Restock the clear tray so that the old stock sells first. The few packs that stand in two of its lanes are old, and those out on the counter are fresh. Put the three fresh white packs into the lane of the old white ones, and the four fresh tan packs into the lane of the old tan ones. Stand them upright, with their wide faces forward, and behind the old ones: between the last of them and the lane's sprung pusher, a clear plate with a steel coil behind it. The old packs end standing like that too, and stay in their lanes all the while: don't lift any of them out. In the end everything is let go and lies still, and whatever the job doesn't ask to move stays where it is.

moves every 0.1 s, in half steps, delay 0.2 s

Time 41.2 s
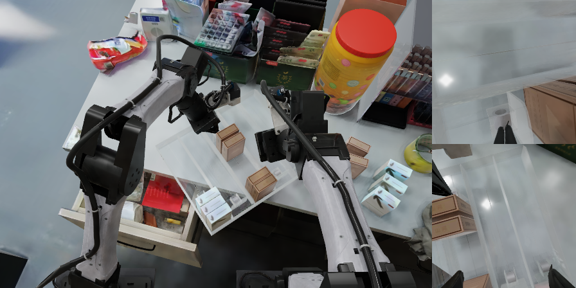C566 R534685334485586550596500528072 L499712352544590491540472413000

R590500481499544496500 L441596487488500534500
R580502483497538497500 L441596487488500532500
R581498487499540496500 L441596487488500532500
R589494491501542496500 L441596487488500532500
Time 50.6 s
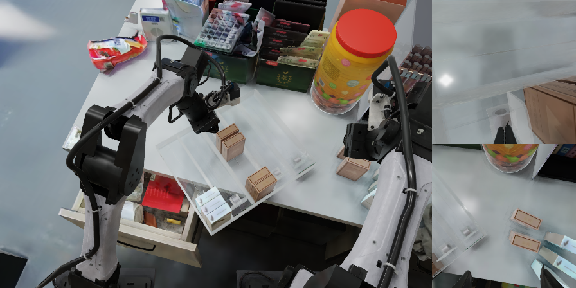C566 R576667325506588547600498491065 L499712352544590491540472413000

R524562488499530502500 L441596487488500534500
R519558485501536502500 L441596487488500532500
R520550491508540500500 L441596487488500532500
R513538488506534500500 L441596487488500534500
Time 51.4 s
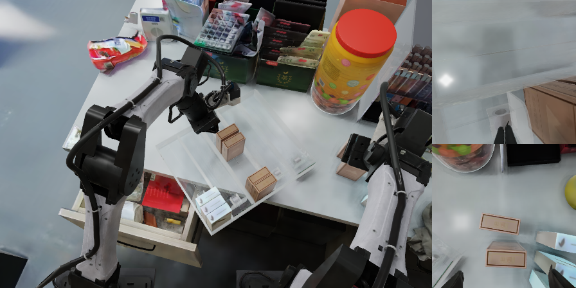C566 R585686325519586548594498465072 L499712352544590491540472413000

R499518496 L441596487488500532500
R498520499 L441596487488500532500
R497522497 L441596487488500534500
R497522497497504503500 L441596487488500534500
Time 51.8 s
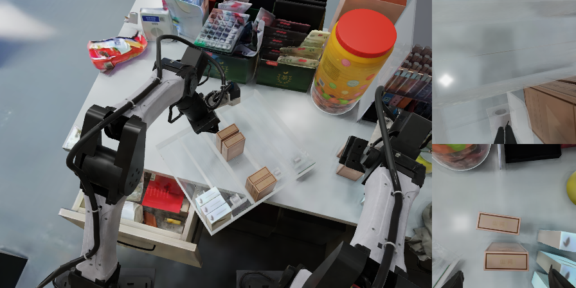C566 R585688325520586547593498464072 L499712352544590491540472413000

R497522497497504503500 L441596487488500532500
R498518499 L441596487488500532500
R498512499 L441596487488500534500
R498506499 L441598487488500534500
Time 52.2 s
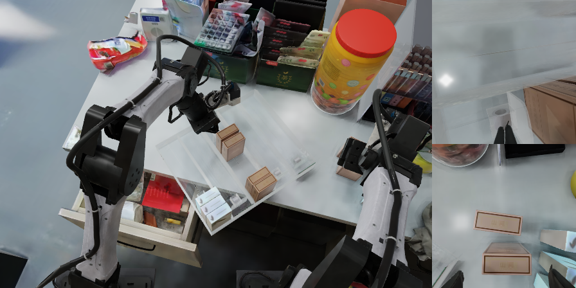C566 R585691325519586547593499463072 L499712352544590491540472413000

R498504499 L441596487488500532500
R497504497 L441596487488500532500
R498504499 L441596487488500534500
R498502499 L441596487488500534500
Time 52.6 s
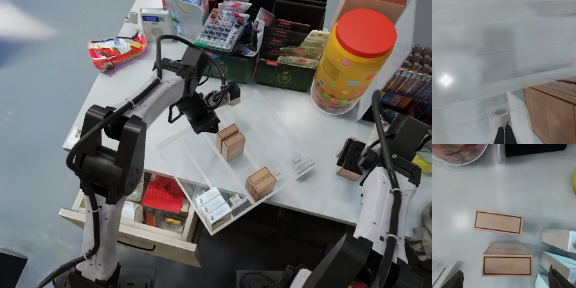C566 R584692325519587546593499463072 L499712352544590491540472413000

R499502498 L441596487488500532500
L441596487488500532500
L441596487488500534500
R504514499496502501500 L441596487488500534500
R506526500 L441596487488500532500
R506526498 L441596487488500532500
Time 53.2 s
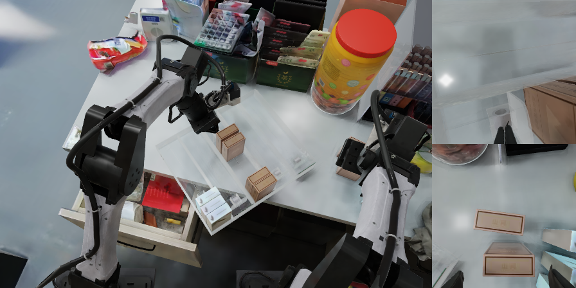C566 R584692326519587546593499463072 L499712352544590491540472413000

R503526495495502503500 L441596487488500534500
R503522495 L441596487488500534500
R501520498 L441596487488500532500
R501514496496502501500 L441596487488500532500
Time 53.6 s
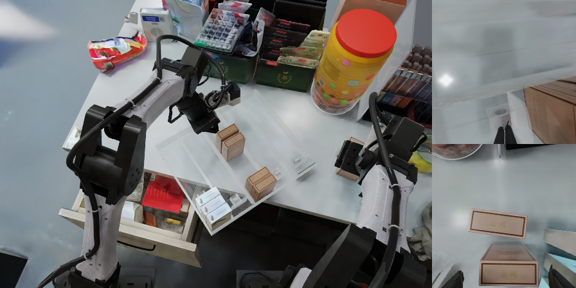C566 R585696326518588545593500463072 L499712352544590491540472413000

R501512496 L441596487488500534500
R501514496496502501500 L441596487488500534500
R501518496 L441596487488500532500
R501518496 L441596487488500532500
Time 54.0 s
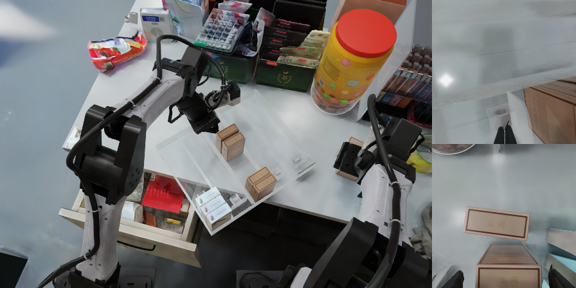C566 R585699326517588543593500463072 L499712352544590491540472413000

R501512496 L441596487488500534500
R503506495 L441596487488500534500
R503504497 L441596487488500532500
R501502498 L441596487488500532500
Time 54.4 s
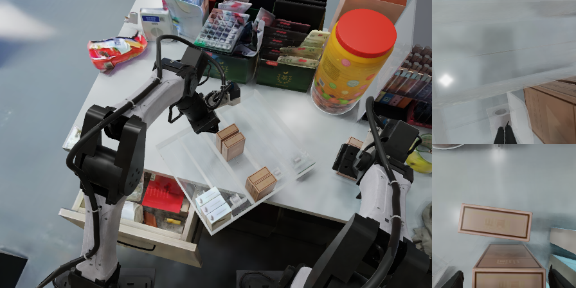C566 R584701326517589543593500463072 L499712352544590491540472413000

R501504498 L441596487488500534500
R501502496 L441596487488500534500
R501502496 L441596487488500534500
R503502495 L441596487488500532500
R503502497 L441596487488500532500
R501502498 L441598487488500534500
L441596487488500534500
R501502498 L441596487488500534500
R503502497 L441596487488500532500
R503502495 L441596487488500532500
L441596487488500534500
R501500498498502501469 L441596487488500534500
R499500498498500501469 L441596487488500532500
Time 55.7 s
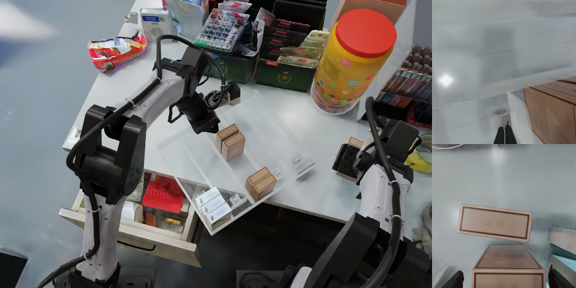C566 R585701326517589543593500463072 L499712352544590491540472413000

R502500499498500501485 L441596487488500532500
R501500498499500502489 L441596487488500534500
R499500498499500502489 L441596487488500534500
R500498500499500502489 L441596487488500532500
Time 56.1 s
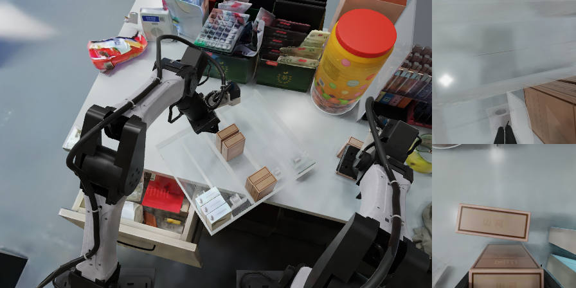C566 R585701325518589542593499462054 L499712352544590491540472413000

R510456506505502497490 L441596487488500532500
R520414513513504493490 L441596487488500534500
R507376511514502490490 L441596487488500534500
R494342508518502489490 L441596487488500532500
R469346508518486489490 L441596487488500532500
R454362512518472491490 L441596487488500534500
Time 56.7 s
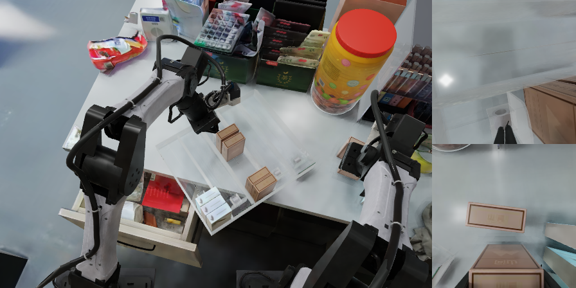C566 R584693324517590541593500462054 L499712352544590491540472413000

R431388512516460492490 L441596487488500534500
R414402512514450492490 L441596487488500532500
R407414514517448494490 L441596487488500532500
R409422516517452495490 L441596487488500534500
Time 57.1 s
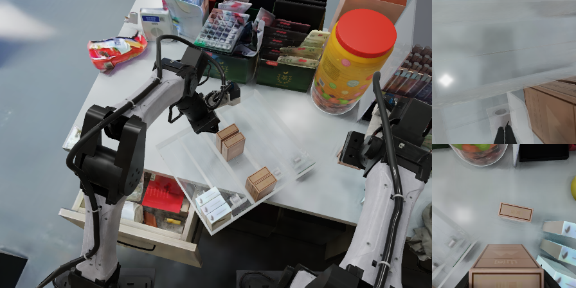C566 R576676324514588545596498473054 L499712352544590491540472413000

R425436513516460498490 L441596487488500534500
R422448510514462498490 L441596487488500532500
R415456508512460499490 L441596487488500532500
R419460505512462499490 L441596487488500534500
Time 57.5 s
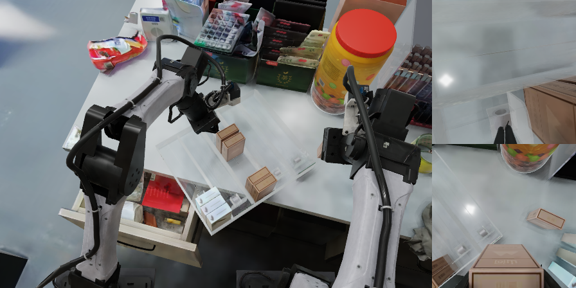C566 R563670325504586550600498495054 L499712352544590491540472413000

R420470504510464499490 L441596487488500534500
R416482501508462500490 L441596487488500532500
R421490498507464502490 L441596487488500532500
R420498496505464503490 L441596487488500534500
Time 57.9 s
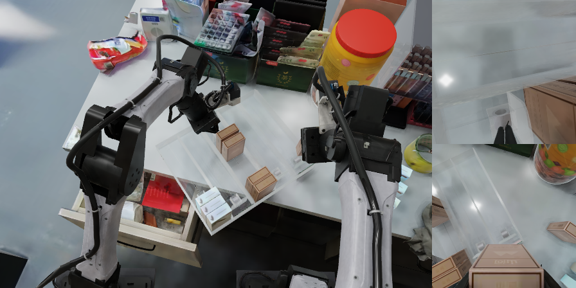C566 R550668326496586551599497514054 L499712352544590491540472413000

R415506499503462503490 L441596487488500534500
R419506500502464501490 L441596487488500532500
R419512500502464501490 L441596487488500534500
R418520501502464501490 L441596487488500534500
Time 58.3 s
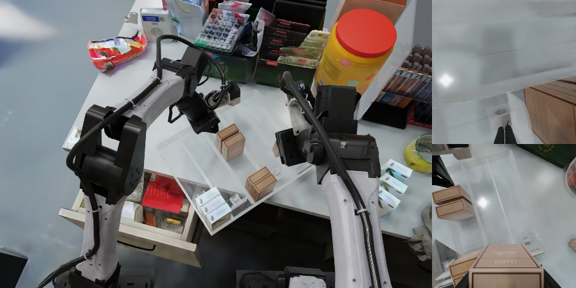C566 R537669327486586550595497532054 L499712352544590491540472413000

R423522499501466502490 L441596487488500532500
R426526494507474502490 L441596487488500532500
R430526493513482503490 L441596487488500534500
R449520488509490504490 L441596487488500534500
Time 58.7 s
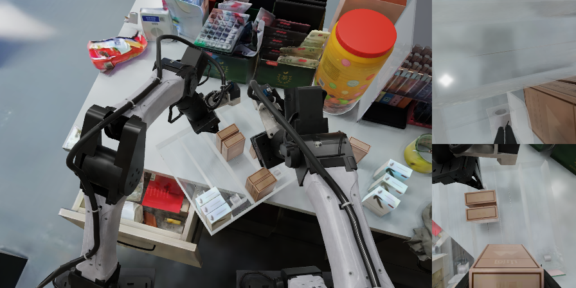C566 R525673328478585548588496547054 L499712352544590491540472413000

R479516491504498501490 L441596487488500532500
R495516497502500501490 L441596487488500532500
R497524497 L441596487488500534500
R497524497498500501490 L441596487488500534500
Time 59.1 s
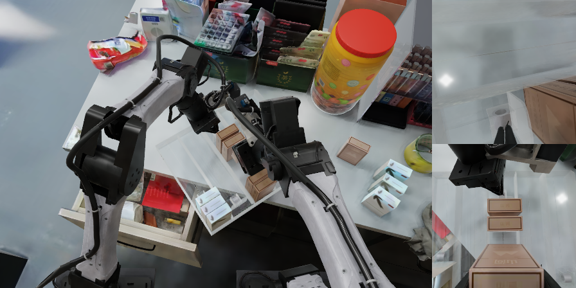C566 R517679327473583549584495554054 L499712352544590491540472413000

R497518497 L441596487488500532500
R496516499498498501490 L441596487488500532500
R498516499 L441596487488500534500
R496516499496498501490 L441596487488500534500
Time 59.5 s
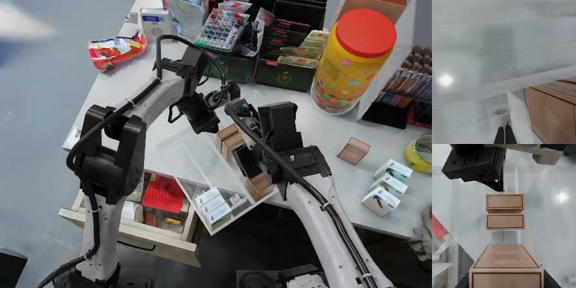C566 R517683327474584548584496554054 L499712352544590491540472413000

R496516499 L441596487488500532500
R496514499 L441596487488500532500
R496508499 L441596487488500534500
R496502499 L441596487488500534500
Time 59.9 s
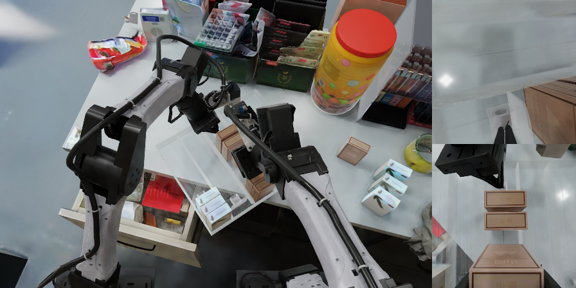C566 R517686327474585547584496554054 L499712352544590491540472413000

R496498499 L441596487488500534500
R496498499 L441596487488500532500
R496498499 L441596487488500532500
R496498499 L441596487488500534500
R496498499 L441596487488500534500
R495498497 L441596487488500532500
R495498497 L441596487488500532500
R496498499 L441596487488500534500
R496496499 L441596487488500534500
R496496499 L441596487488500532500
R496496499 L441596487488500532500
R496496499 L441596487488500534500
R496496499 L441596487488500534500
R496496499 L441596487488500532500
R496496499 L441596487488500534500
R498496499 L441596487488500534500
L441596487488500532500
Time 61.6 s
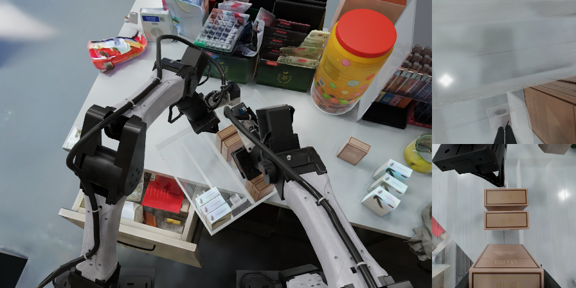C566 R516687327474585546584497554054 L499712352544590491540472413000

L441596487488500534500
L441596487488500534500
R504502501498500499490 L441596487488500534500
R507506502498502499490 L441596487488500532500
R509510504496504499490 L441596487488500532500
R509516502493502498490 L441596487488500534500
R507520502491502498490 L441596487488500534500
R507516502493502498490 L441596487488500532500
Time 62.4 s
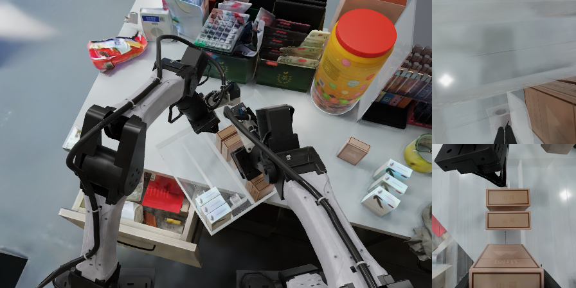C566 R516687327473585545584497554054 L499712352544590491540472413000

R507516502493502498490 L441596487488500532500
R507518502493502498490 L441598487488500534500
R507516502493502498490 L441596487488500534500
R506516500493502498490 L441596487488500534500
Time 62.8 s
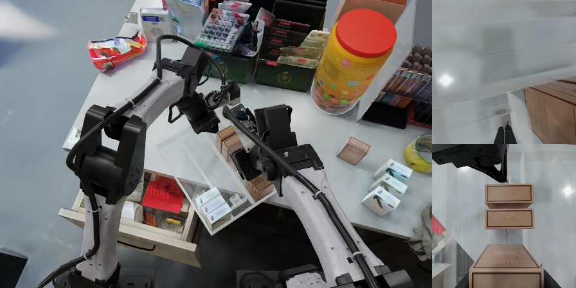C566 R516690327474587543584499555054 L499712352544590491540472413000

R506518500493502498490 L441596487488500534500
R506518500493502498490 L441596487488500532500
R500500500500500500490 L441596487488500532500
L441596487488500534500
L441596487488500534500
L441596487488500532500
R507496502502502499490 L441596487488500532500
R509490502504504501490 L441596487488500534500
R509486504504504501490 L441598487488500534500
R514482505507504502490 L441596487488500532500
R516478506509506502490 L441596487488500534500
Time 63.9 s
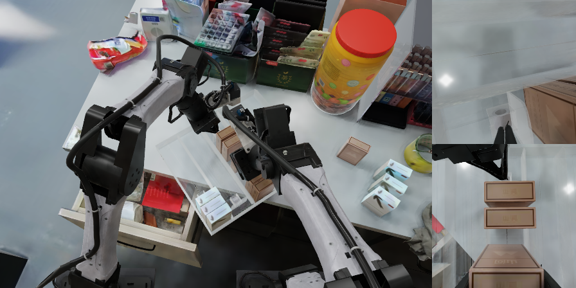C566 R516691327474587542584499555054 L499712352544590491540472413000

R514480505509506502490 L441596487488500534500
R511484503506504500490 L441596487488500532500
R509492502 L441596487488500532500
R509500502500502500490 L441596487488500534500
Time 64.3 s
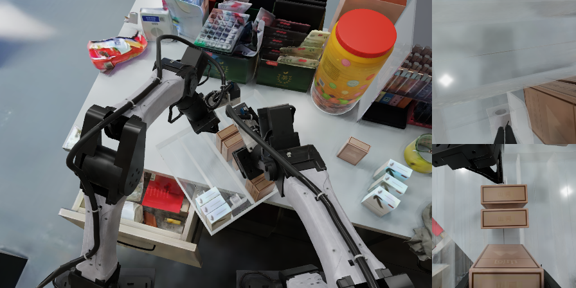C566 R517688327474586545585498553054 L499712352544590491540472413000

R509506502498502499490 L441596487488500534500
R509512502496502499490 L441596487488500534500
R506518500493502498490 L441598487488500534500
R506522500491502498490 L441596487488500532500
R506524500491502498490 L441596487488500534500
R506520500493502498490 L441596487488500534500
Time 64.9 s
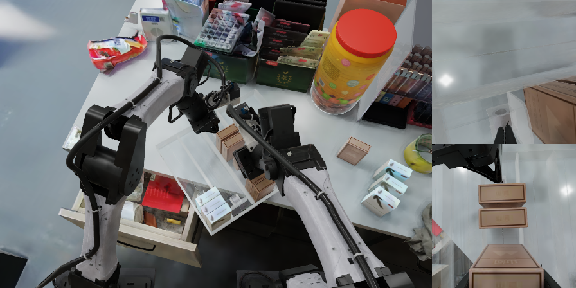C566 R518690328474587543585499553054 L499712352544590491540472413000

R506520500493502498490 L441596487488500532500
R506520500493502498490 L441596487488500532500
R506524500491502496490 L441596487488500534500
R506524500491502496490 L441596487488500534500
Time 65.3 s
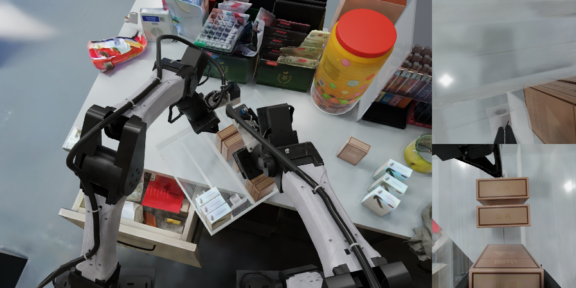C566 R518692327475588541585500553054 L499712352544590491540472413000

R503520505 L441596487488500532500
R499514511499500498490 L441596487488500534500
R495510514 L441596487488500534500
R499506511 L441596487488500532500
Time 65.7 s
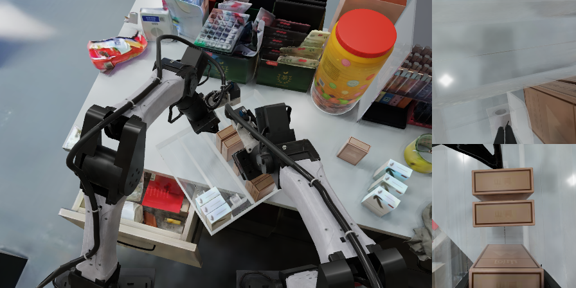C566 R518695327475590537585501553054 L499712352544590491540472413000

R498510509499500498490 L441596487488500532500
R495510512 L441596487488500534500
R491510513502498499490 L441596487488500534500
R494508510 L441596487488500532500
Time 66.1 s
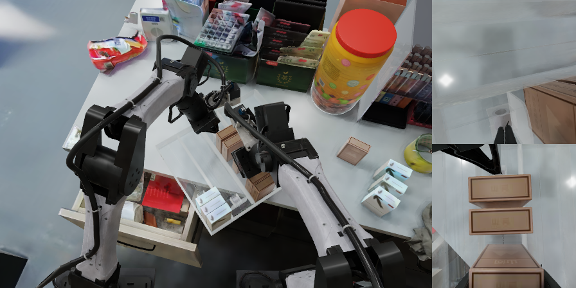C566 R517696329475589538585501553054 L499712352544590491540472413000

R492508510 L441596487488500532500
R490510511502498499490 L441596487488500534500
R489512513 L441596487488500534500
R493516506498498499490 L441596487488500534500
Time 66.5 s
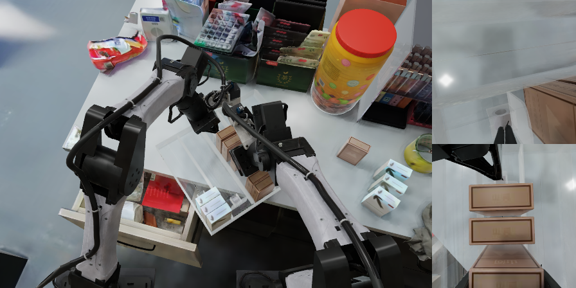C566 R516697331474588539584501554054 L499712352544590491540472413000

R498522501493498498490 L441596487488500532500
R500518500 L441596487488500534500
R500516500495500497490 L441596487488500534500
R500518500495500497490 L441596487488500534500
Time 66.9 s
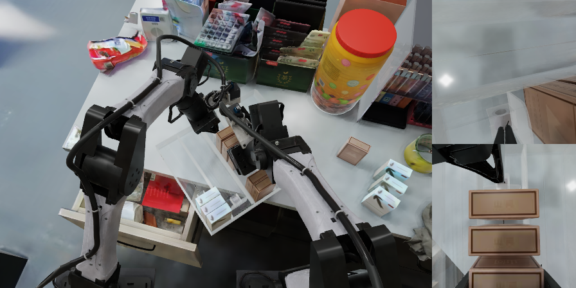C566 R515699332474589538584501555054 L499712352544590491540472413000

R500518500495500497490 L441596487488500532500
R499524498493500496490 L441596487488500534500
R501530496489500497490 L441596487488500534500
R500500500500500500490 L441596487488500534500
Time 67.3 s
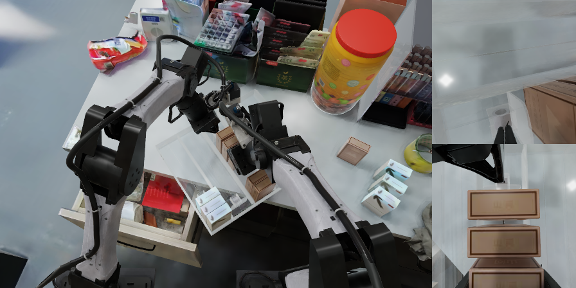C566 R515699332474589538584501555054 L499712352544590491540472413000

R500500500 L441596487488500532500
L441596487488500532500
L441596487488500534500
R499502498500500500520 L441596487488500534500
R499502498500500500520 L441596487488500532500
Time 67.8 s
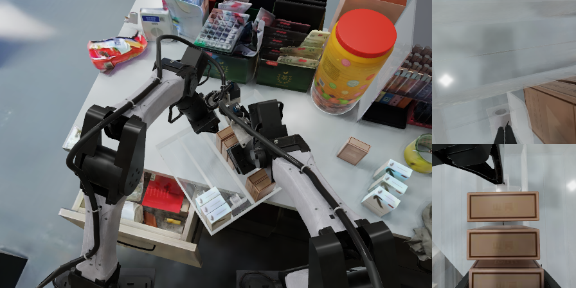C566 R515699332474589538584501555054 L499712352544590491540472413000

R499500498500500500513 L441596487488500532500
L441596487488500534500
R499456511507500502500 L441596487488500534500
R497412521516500504500 L441596487488500534500
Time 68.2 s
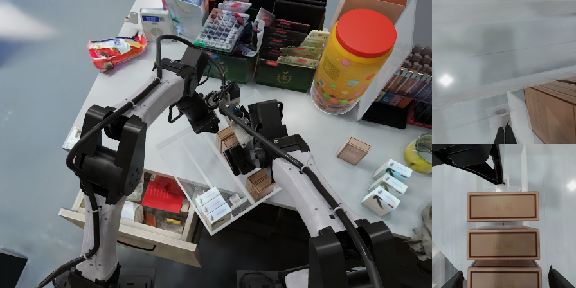C566 R515699332474589538584501555072 L499712352544590491540472413000

R525392524515508502500 L441596487488500534500
R554386523515514500500 L441596487488500534500
R580428512508528498500 L441596487488500532500
R587462510506536498500 L441596487488500532500
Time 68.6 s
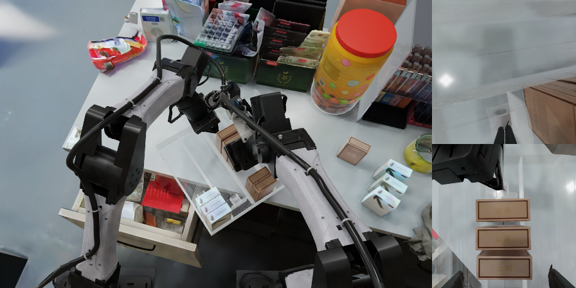C566 R516690332474588539585501553072 L499712352544590491540472413000

R588470514506544498500 L441596487488500534500
R593468517505548497500 L441596487488500534500
R570470515505538497500 L441596487488500532500
R575472520505540497500 L441596487488500534500
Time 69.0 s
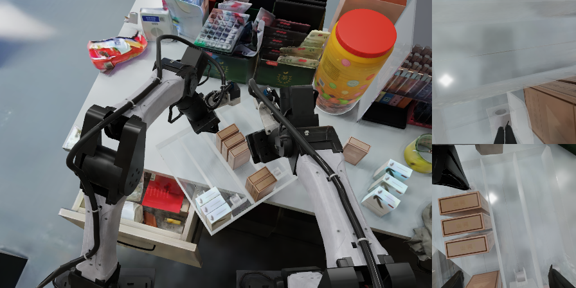C566 R529685334481588544593501537072 L499712352544590491540472413000

R585474523505544497500 L441596487488500534500
R572476521505538497500 L441596487488500532500
R575482520503540495500 L441596487488500534500
R586486519503546495500 L441596487488500534500
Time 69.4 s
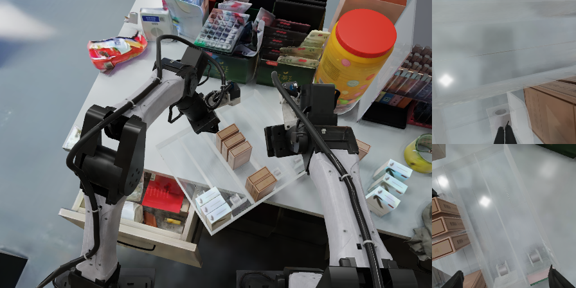C566 R539683335490587547598501519072 L499712352544590491540472413000

R575488518503538495500 L441596487488500532500
R580488514503542495500 L441596487488500532500
R589488516503546495500 L441596487488500534500
R576486515503538495500 L441596487488500534500
